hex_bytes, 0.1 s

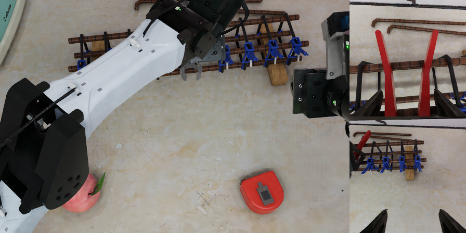R 231 540 348, -6 71 70, 100 -1 10, 76. L 25 614 486, -3 79 61, 100 0 5, 76. Camera 710, -1 88 47, 100 1 0

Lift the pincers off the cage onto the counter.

8008008008008008003297ED80380580080080044B
